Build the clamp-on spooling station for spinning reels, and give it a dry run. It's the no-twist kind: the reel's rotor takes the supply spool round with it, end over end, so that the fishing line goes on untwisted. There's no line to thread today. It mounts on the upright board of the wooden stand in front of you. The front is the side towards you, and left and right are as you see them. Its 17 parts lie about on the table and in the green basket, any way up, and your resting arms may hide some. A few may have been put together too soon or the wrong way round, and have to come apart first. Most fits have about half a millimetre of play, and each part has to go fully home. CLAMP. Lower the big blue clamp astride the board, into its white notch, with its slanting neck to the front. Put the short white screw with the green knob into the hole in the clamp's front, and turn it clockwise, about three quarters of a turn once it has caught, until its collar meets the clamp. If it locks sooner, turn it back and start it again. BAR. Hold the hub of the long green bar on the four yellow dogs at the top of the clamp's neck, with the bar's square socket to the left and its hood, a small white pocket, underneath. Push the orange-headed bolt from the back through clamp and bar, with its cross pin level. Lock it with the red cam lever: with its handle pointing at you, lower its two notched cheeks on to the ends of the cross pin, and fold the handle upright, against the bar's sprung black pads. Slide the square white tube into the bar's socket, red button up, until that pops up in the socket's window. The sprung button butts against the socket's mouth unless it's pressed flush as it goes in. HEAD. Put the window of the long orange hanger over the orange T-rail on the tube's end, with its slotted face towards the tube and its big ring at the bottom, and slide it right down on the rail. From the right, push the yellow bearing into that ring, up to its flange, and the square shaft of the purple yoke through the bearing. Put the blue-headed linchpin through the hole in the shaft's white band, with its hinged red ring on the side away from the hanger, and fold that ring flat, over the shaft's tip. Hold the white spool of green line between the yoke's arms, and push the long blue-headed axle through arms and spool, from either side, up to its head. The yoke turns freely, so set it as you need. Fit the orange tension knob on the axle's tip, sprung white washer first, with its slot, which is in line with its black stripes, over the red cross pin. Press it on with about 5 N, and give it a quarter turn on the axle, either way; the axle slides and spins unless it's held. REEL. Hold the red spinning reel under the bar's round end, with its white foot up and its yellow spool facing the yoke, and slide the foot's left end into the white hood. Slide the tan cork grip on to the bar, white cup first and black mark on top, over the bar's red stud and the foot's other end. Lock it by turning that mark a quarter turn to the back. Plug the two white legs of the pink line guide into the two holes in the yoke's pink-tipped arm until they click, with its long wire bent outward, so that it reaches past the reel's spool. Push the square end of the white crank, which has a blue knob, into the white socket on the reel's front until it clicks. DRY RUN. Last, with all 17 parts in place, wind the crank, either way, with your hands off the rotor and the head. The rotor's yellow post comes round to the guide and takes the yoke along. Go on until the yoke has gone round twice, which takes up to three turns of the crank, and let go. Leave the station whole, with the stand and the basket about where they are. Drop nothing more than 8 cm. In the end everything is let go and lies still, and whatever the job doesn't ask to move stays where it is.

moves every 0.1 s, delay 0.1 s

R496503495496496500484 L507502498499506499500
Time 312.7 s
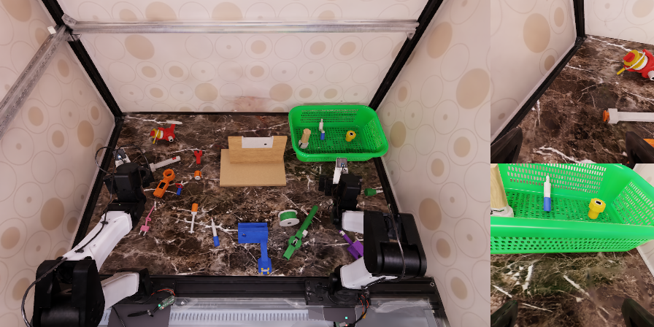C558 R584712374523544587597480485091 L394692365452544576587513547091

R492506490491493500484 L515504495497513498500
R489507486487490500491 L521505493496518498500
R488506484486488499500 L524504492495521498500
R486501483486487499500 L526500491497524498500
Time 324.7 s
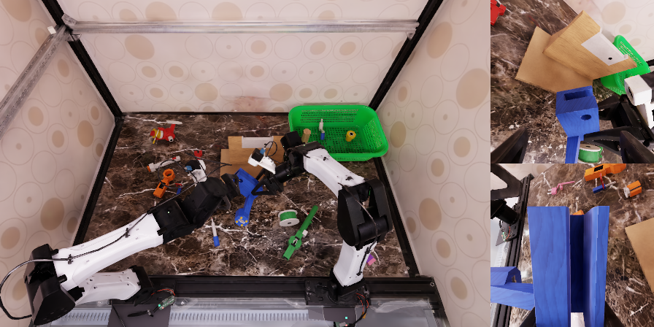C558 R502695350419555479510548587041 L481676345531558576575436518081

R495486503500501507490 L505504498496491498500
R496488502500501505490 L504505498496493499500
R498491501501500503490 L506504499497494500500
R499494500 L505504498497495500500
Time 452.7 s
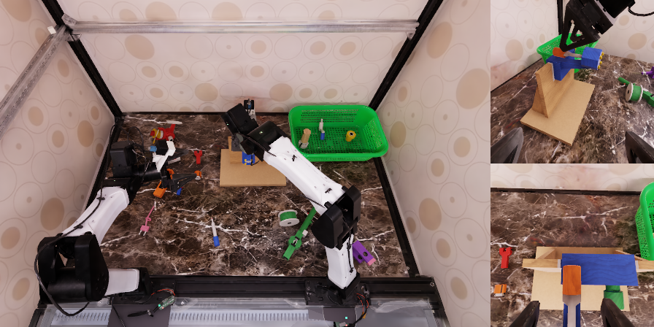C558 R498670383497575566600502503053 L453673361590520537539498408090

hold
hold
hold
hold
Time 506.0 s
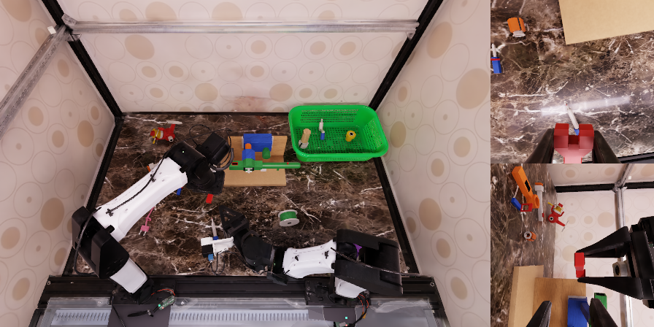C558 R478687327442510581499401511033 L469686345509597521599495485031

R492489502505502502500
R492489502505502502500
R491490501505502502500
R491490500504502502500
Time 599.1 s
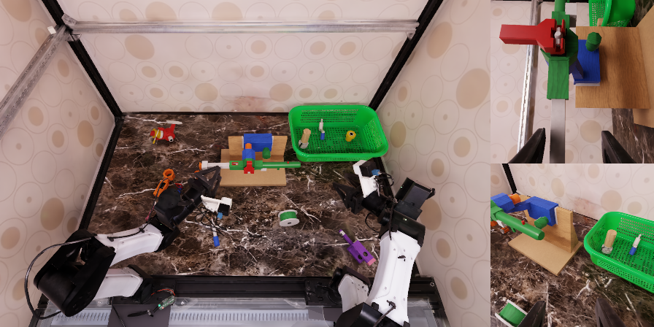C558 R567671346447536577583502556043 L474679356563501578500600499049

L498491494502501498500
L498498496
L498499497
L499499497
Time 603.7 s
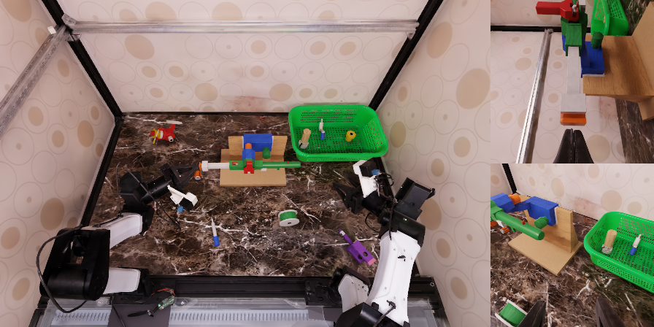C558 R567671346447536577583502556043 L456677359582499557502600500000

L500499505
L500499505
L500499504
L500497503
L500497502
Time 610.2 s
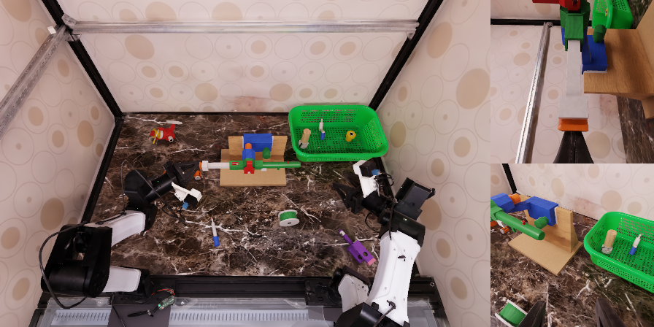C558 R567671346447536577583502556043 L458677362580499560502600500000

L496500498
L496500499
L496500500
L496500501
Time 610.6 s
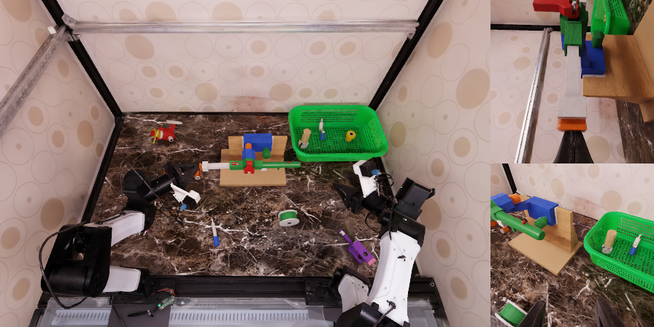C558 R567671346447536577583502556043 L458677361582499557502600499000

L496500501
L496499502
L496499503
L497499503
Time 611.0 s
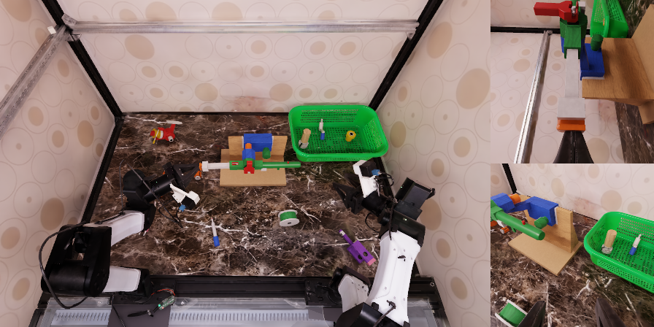C558 R567671346447536577583502556043 L458678360583500556502600499000

L497499503
L498498503
L498498502
L498498502
L498498502
L498498502
L498498502
L498498502
L499499502
L499499502
L499499501
hold
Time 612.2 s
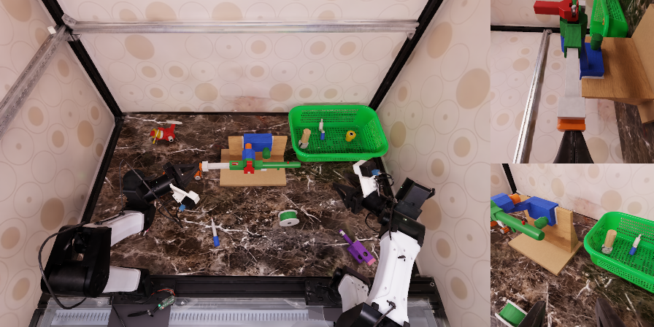C558 R567671346447536577583502556043 L458678360583500556502600498000

hold
L498499501502497501500
L497500500503495501500
L500499500503496501500
L505501498
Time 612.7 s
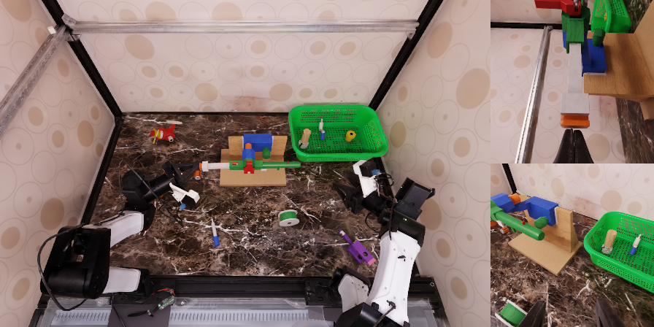C558 R567671346447536577583502556043 L457677361581499559502600499000

L507504495500500502500
L508505493
L507508494
L507512495
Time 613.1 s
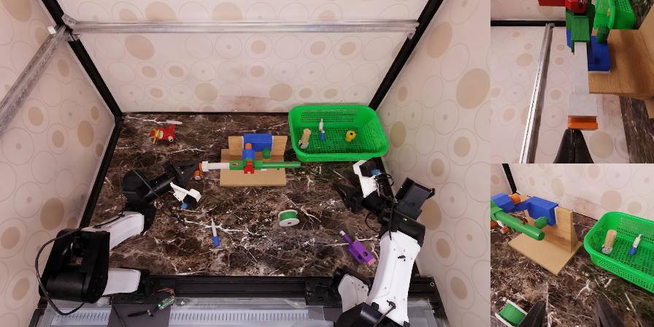C558 R567671346447536577583502556043 L458675361580498560502600501000

L507513497
L507512498
L509510499499503501500
L510508500499503501500
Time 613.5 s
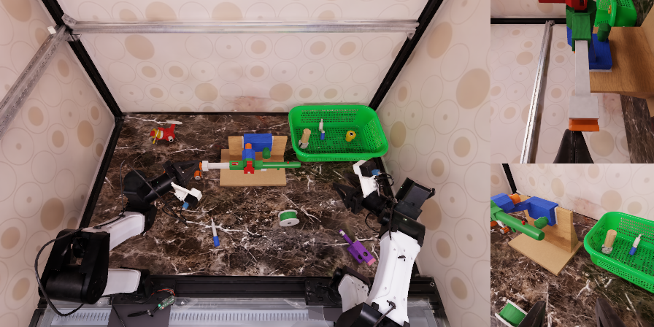C558 R567671346447536577583502556043 L458675362578498562502600501000

L510505497499504501500
L510500495500505501500
L510502492500505501500
L509504490500505501500
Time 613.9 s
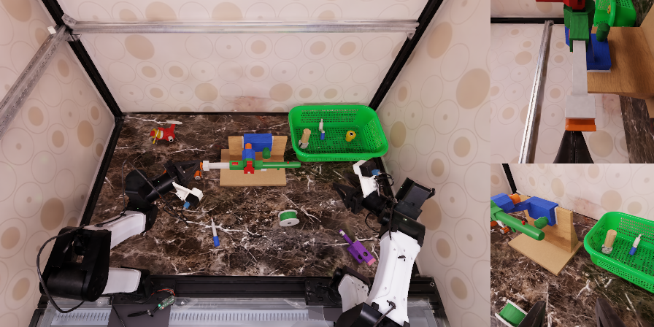C558 R567671346447536577583502556043 L459676363579498562501600501000

L509506490500505501500
L509509490499505501500
L508508491499505501500
L506507493499505501500
L506507493499505501500
L507507493499505501500
L507507493499506501500
L507507493499505501500
L507507493499505501500
L507507493499505501500
L506507493499505501500
L506507493499505501500
L506507494499505501500
L506506494499504501500
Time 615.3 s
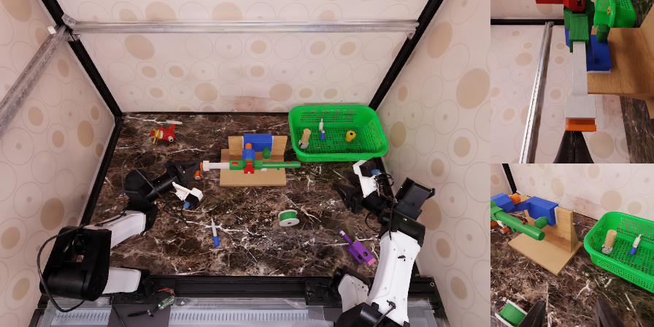C558 R567671346447536577583502556043 L459676362579498561501600502000

L506506494498504501500
L506506494498504500500
L505506494498504500500
L491511497492499498500
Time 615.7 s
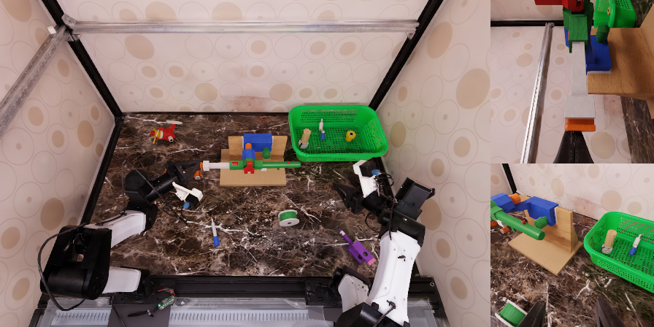C558 R567671346447536577583502556043 L459676362579498561501600503000

L477516500487493496500
L474517501486491496500
L472513506486486495500
L474507508487484494500
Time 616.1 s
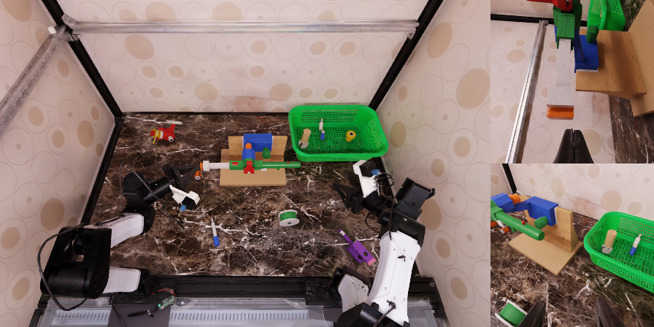C558 R567671346447536577583502556043 L455681361579503562503600492000

L474510509485482493540
L472513510483480492540
L471517509481479492540
L470518509480478492525
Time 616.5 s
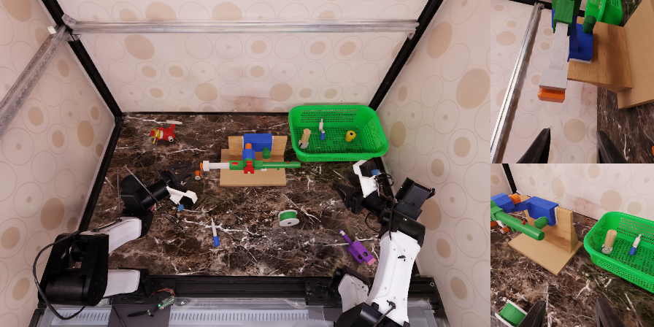C558 R567671346447536577583502556043 L452684361574507567509598480044

L469518508480476492517
L468519507479475491505
L467521506478475491500
L466522506478475491500
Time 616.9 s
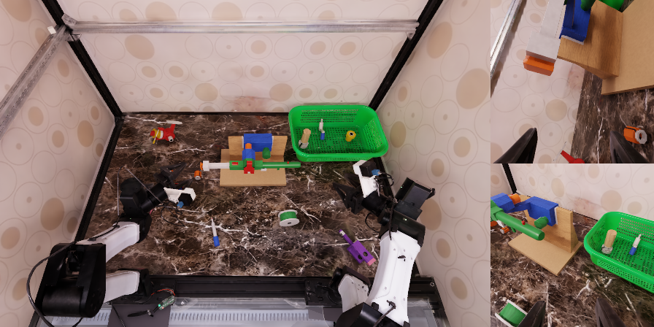C558 R567671346447536577583502556043 L447689361564515575519592465064

L466520506478475491500
L466519505479474492500
L466515505480475492500
L466511507481475492500
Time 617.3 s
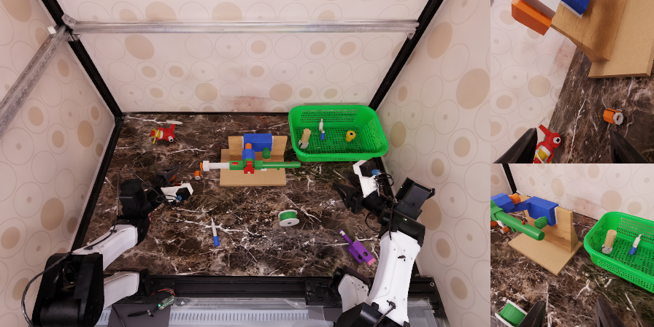C558 R567671346447536577583502556043 L442694361553527580533581451064

L466509508482475492500
L466506509483475492500
L466506507483475493500
L467507506483475493500
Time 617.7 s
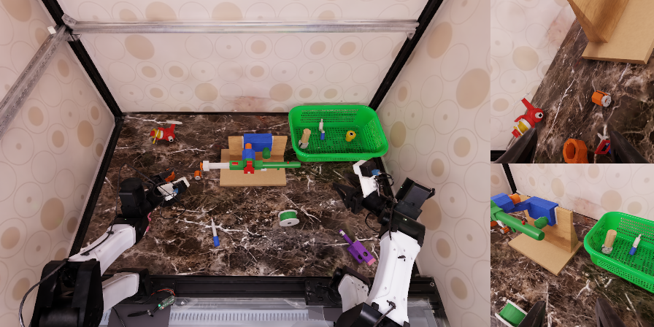C558 R567671346447536577583502556043 L436699361543539581547568443064

L468509504483476493500
L468511504483476494500
L468511503483477494500
L469511503483477495500
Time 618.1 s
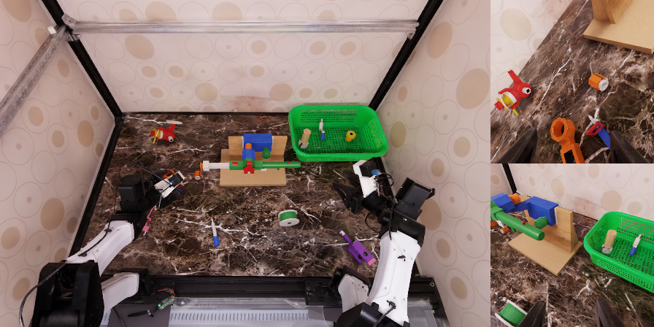C558 R567671346447536577583502556043 L431702361534551579560553440064

L468512502483477495500
L469513500482477495500
L468513500482477495500
L469513500482477495500
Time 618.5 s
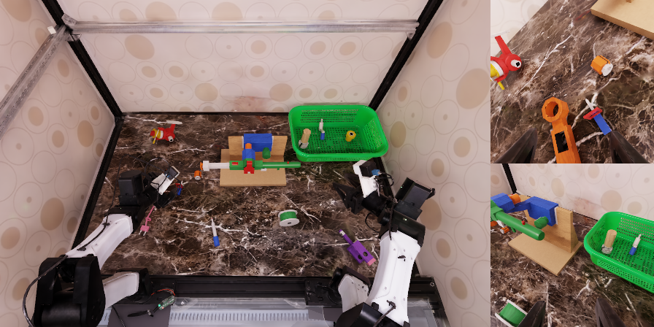C558 R567671346447536577583502556043 L427707361526562574572538442064

L469513499481477495500
L469513499481477495500
L469512498481477495500
L470511498482478496500
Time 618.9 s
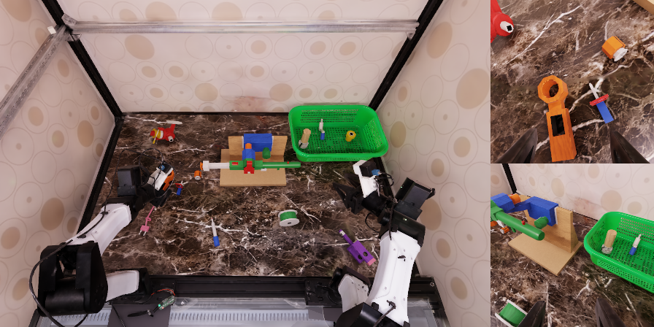C558 R567671346447536577583502556043 L421712362520575563584519450064

L475508497486482498500
L476505499489484499500
L476503501491486500500
L476502503492487501500
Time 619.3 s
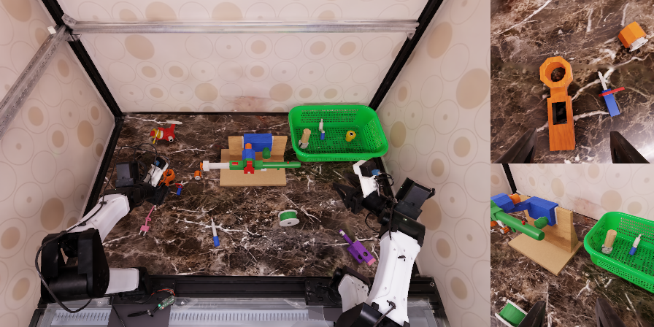C558 R567671346447536577583502556043 L418714361519581555590509457064

L478501504494488502500
L484501503494490501500
L487501504493492500500
L490501505492493499500
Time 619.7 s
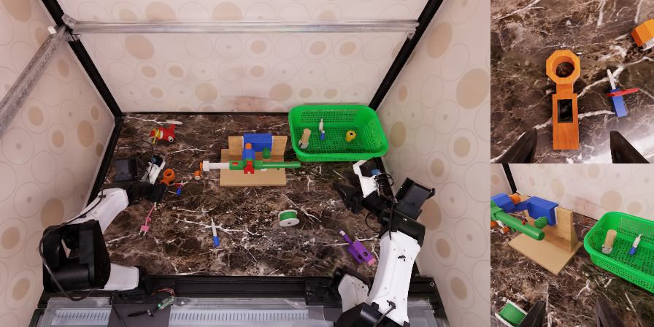C558 R567671346447536577583502556043 L416716362518584550592503462064

L490500504494494499500
L490499501497494500500
L489498499498495502500
L488497500499495503500
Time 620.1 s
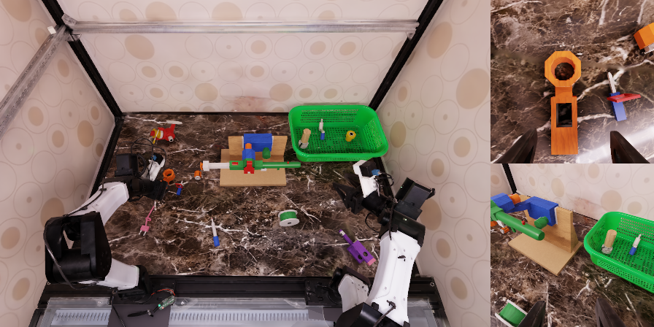C558 R567671346447536577583502556043 L416717363520586546593498463064

L488497500499495503500
L488497501499495503500
L489497502500496503500
L491497502500497503500
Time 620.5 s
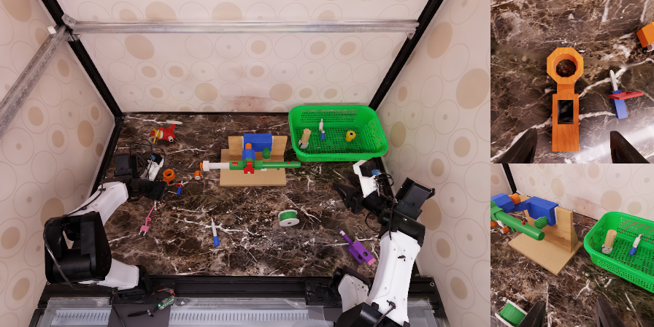C558 R567671346447536577583502556043 L415717363519587546594498465064

L494498501500498502500
L497499501
hold
hold
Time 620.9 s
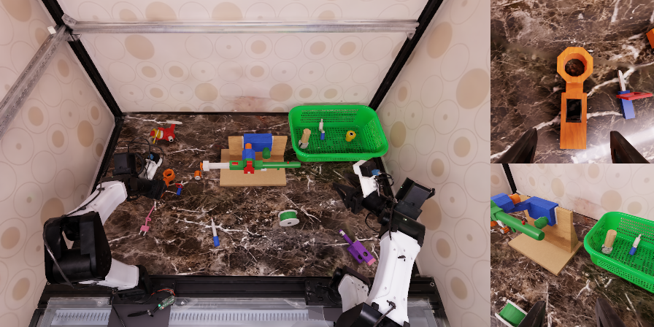C558 R567671346447536577583502556043 L414716363516587546594500467064

hold
hold
L504506507503500500489
L507512513505501500489
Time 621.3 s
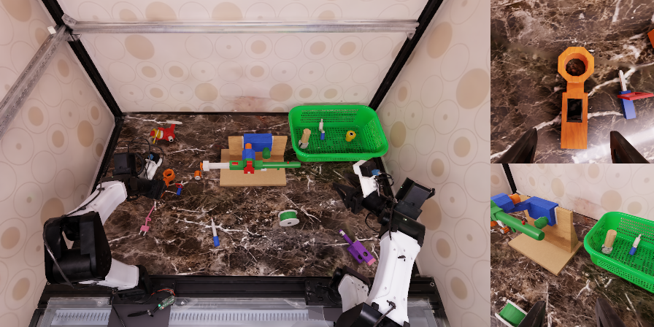C558 R567671346447536577583502556043 L413716363516587546595500467062

L507512512505501500493
L508519507
L508521502500501499500
L507522500
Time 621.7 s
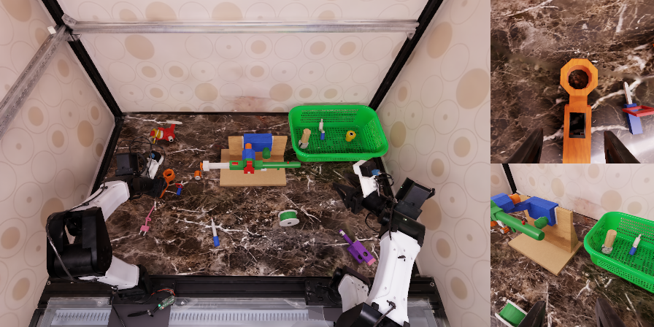C558 R567671346447536577583502556043 L414718367516585550595501468053

L507521500498501499500
L506518499
L507517500
L506514499
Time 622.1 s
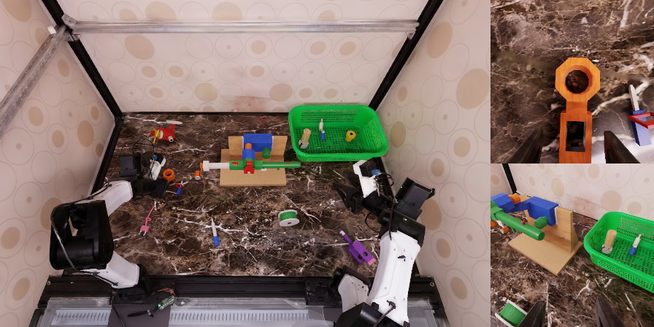C558 R567671346447536577583502556043 L415723368516586549595500468053

L504513500498501500500
L503512501
L502511503
L502507504
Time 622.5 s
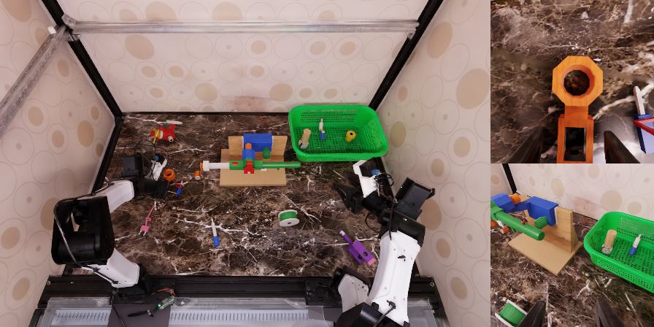C558 R567671346447536577583502556043 L415726368516587547595500468053

L502503504
L502502503
L502502503
L502502503
L502502502
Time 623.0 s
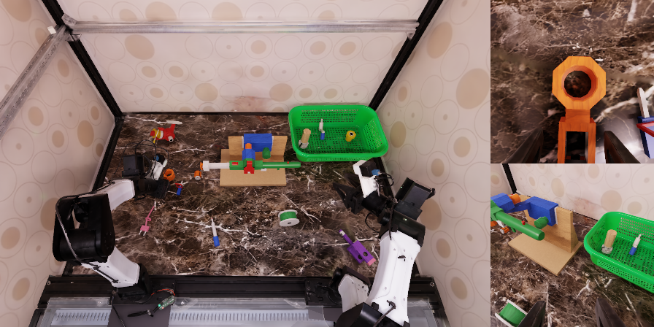C558 R567671346447536577583502556043 L415726368516587547595499468053

L502502501
L502502501
L502501500
L502501500
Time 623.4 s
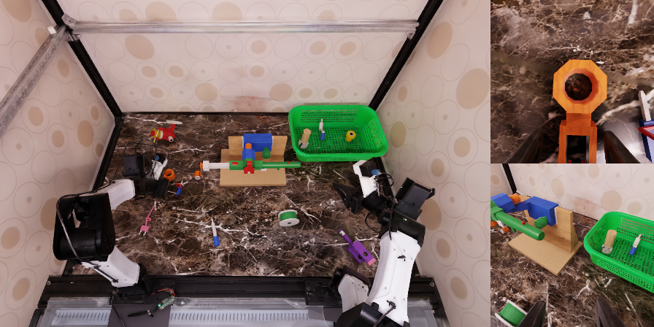C558 R567671346447536577583502556043 L415726369516586547595500468053

hold
hold
hold
L500501499500499500460
L500501499500499500460
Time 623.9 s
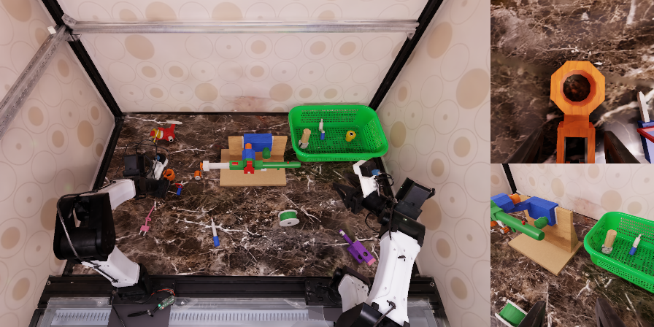C558 R567671346447536577583502556043 L415727369517586547594500467043

L500501499500499500467
L500501498500499500472
L500501498500499500472
L500501498500500500472
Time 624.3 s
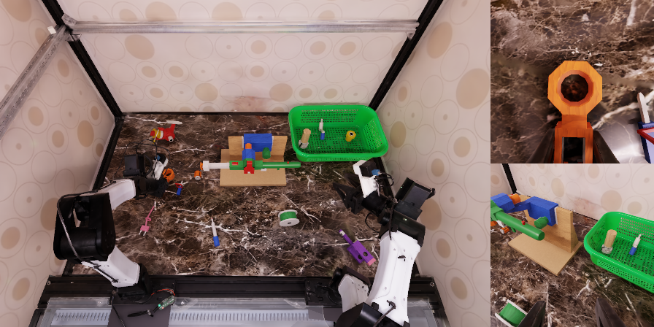C558 R567671346447536577583502556043 L415726369516586548595500467030

L500501498
L500501498
L500501498
L500501498
L500501498
L500501498
L500501498
L500501498
L499495496498500500490
L499489494
L498483495
L496478497
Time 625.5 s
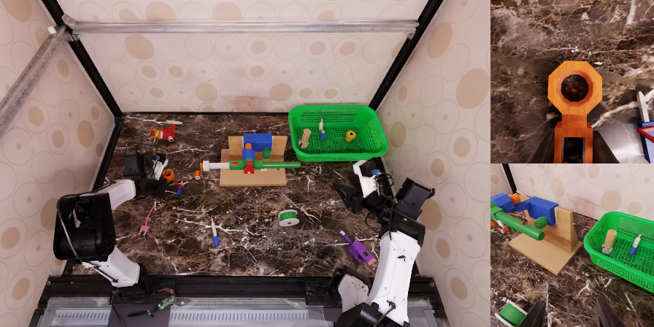C558 R567671346447536577583502556043 L416726368516587546595499468030

L496476498499500500490
L497476497499499499490
L498476492495496497490
L500476488492493495490
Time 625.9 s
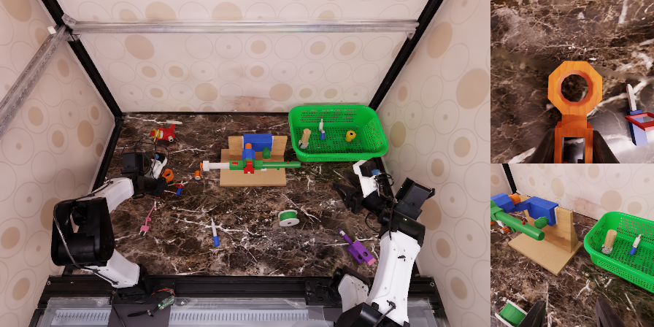C558 R567671346447536577583502556043 L416723367517588544595498468030

L504471490490490492490
L509469492489488490490
L513471492487486488490
L516475491485485487490
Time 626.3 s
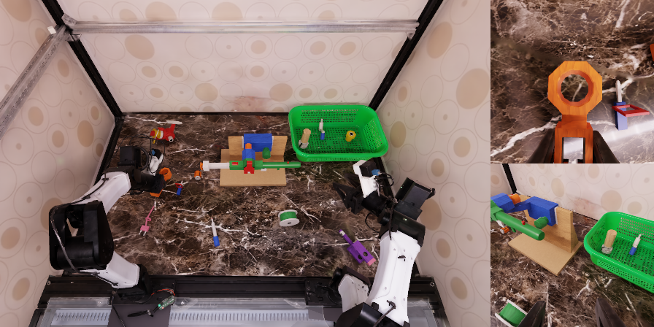C558 R567671346447536577583502556043 L416716365518591538597491478030

L518479489482484486490
L517482488481483486490
L517485488480483485490
L517487486479483485490
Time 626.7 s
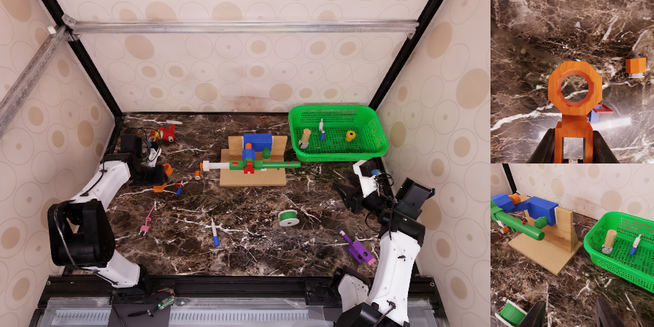C558 R567671346447536577583502556043 L420709365523593529597477497030

L517485487479483485490
L518484488479483485490
L518483488479483485490
L518483487479483485490
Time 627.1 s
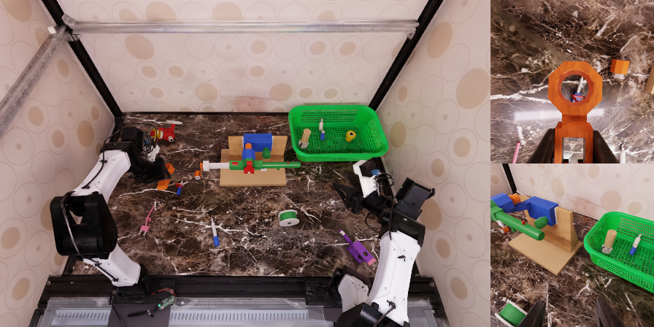C558 R567671346447536577583502556043 L424705365531593518592466517030

L518483487479482485490
L518482487479482485490
L518482488479482485490
L517481488479483485490
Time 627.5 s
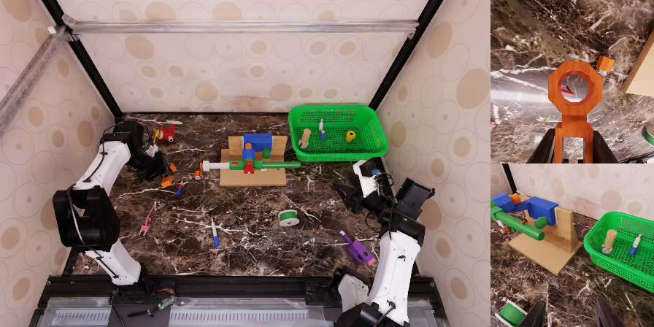C558 R567671346447536577583502556043 L428701365539592511584460536030

L517481488479482484490
L516481489479482484490
L516480489479482484490
L515480491479482484490
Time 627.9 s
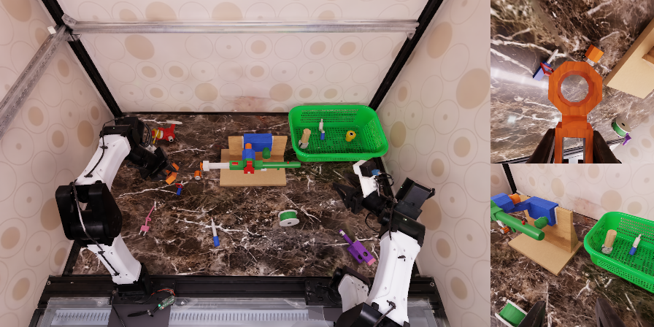C558 R567671346447536577583502556043 L432697364549587504572457555030

L514480491479481484490
L513479491478481484490
L513479491478481483490
L514478493478481483490
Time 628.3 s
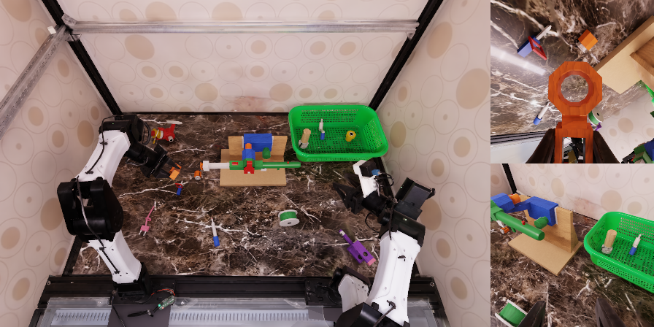C558 R567671346447536577583502556043 L435693364559581500556459572030

L515478493478481483490
L515478493479481483490
L515478493478481483490
L514477492478481483490
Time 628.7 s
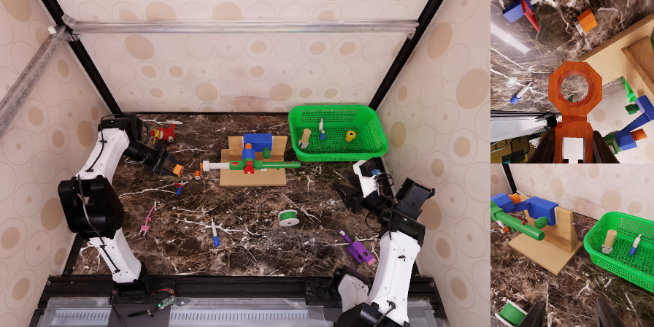C558 R567671346447536577583502556043 L439689363569573499538466586030

L514479492478481483490
L514480491477481482490
L515480493478481482490
L515477497481481483490
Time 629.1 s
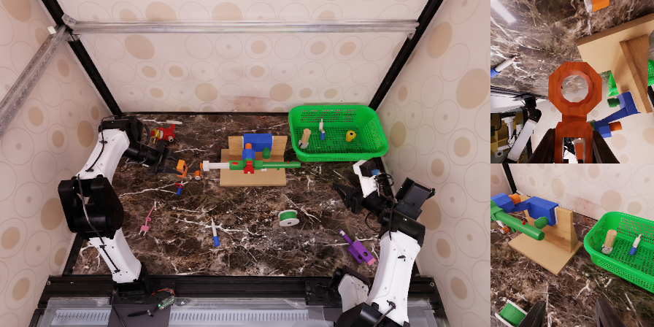C558 R567671346447536577583502556043 L443687363578563499519479596030

L517474498484483484490
L520472496486485485490
L516475495490489488490
L518478492492493490490
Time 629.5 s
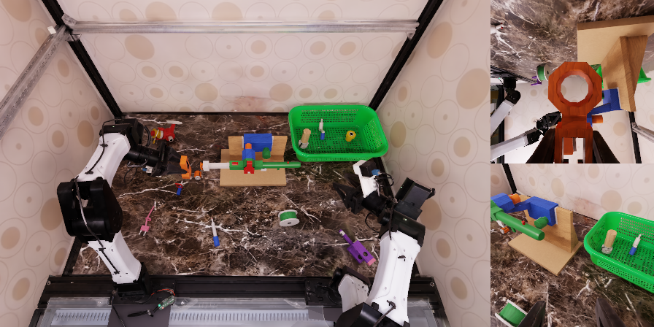C558 R567671346447536577583502556043 L447684363584554504501492600030

L516481492494496492490
L516483490494497493490
L513484491495498494490
L511486491496499495490
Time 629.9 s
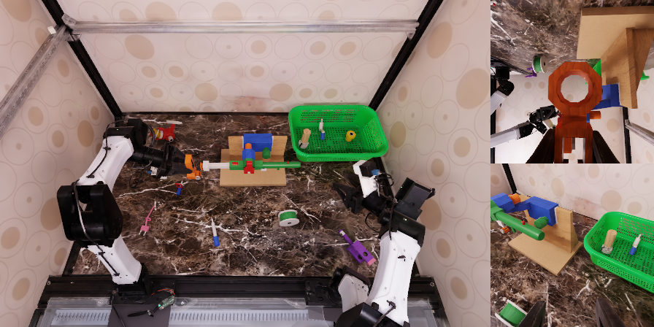C558 R567671346447536577583502556043 L451683362586551504497496600030

L511488492496499496490
L511489491497500497490
L512490491497500497490
L508489492497500497490
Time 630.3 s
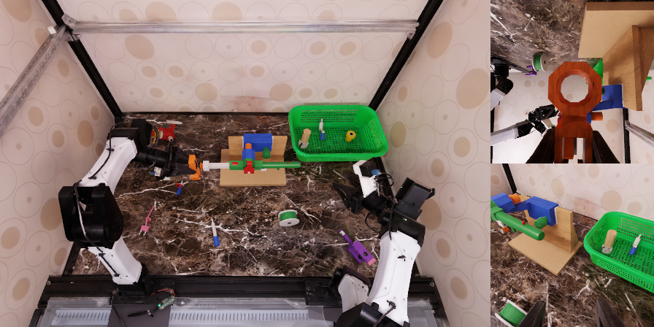C558 R567671346447536577583502556043 L454683362586551504497498600030

L505489492497499497490
L502489493498499497490
L502489493498499497490
L502488492498500497490
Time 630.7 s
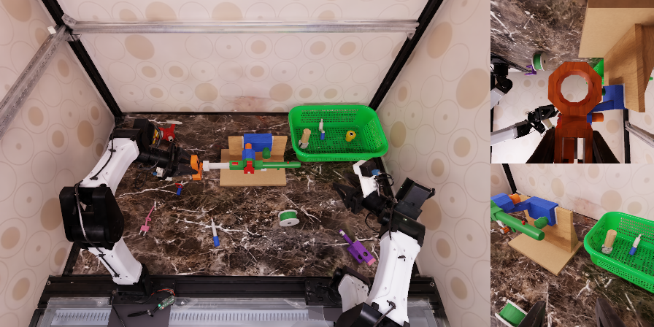C558 R567671346447536577583502556043 L455683362586551504497499600030

L502488492498500497490
L502489492498500497490
L502492494498500498490
L501496496
